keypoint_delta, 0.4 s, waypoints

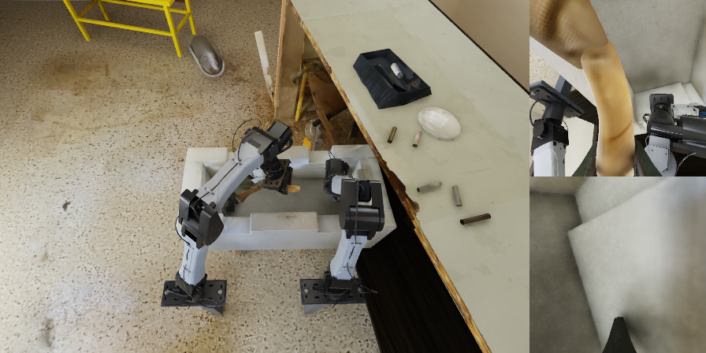R 360 982 509, 68 71 20, 73 -66 -17, 0. L 71 784 431, 42 90 -12, 34 -3 94, 30. Camera 1181, 0 86 52, 100 0 0

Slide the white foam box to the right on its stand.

R555489498504497497504496498 L491474531541468482555471517
